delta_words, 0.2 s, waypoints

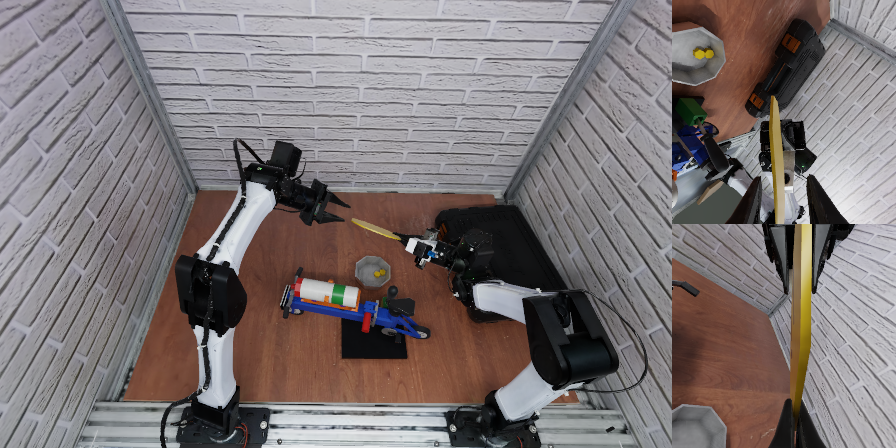R 169 671 503, -88 2 47, 34 -68 65, 3. L 26 615 533, 86 51 6, 38 -71 59, 31. Camera 891, 1 78 63, 100 -2 0

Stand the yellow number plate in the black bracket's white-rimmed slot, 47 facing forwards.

R right 4 up 4 away 5 tipaway 2 cw 2 close 3 L right 3 down 3 away 7 tipnear 1 ccw 1 tipright 1 close 1
